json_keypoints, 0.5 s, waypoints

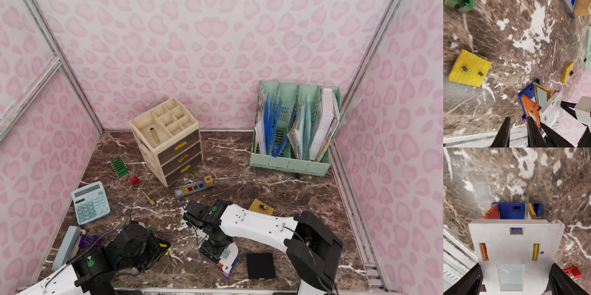R 154 -36 82, 0 0 -100, 85 -53 0, 76. L 143 136 102, 42 -50 -76, 50 -58 65, 20. Camera -103 -57 912, 63 2 -77, 1 -100 -1
{"right": {"points": [153.6, -36.2, 202.1, 113.2, -11.1, 82.0, 194.6, -61.6, 82.3]}, "left": {"points": [92.6, 195.8, 193.3, 152.6, 124.1, 115.3, 132.5, 147.4, 89.0]}}

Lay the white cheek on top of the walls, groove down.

{"right": {"points": [151.7, -37.8, 190.1, 116.9, -16.7, 70.0, 187.0, -60.1, 70.3]}, "left": {"points": [93.4, 196.0, 193.1, 153.1, 124.4, 114.8, 132.9, 148.1, 88.4]}}
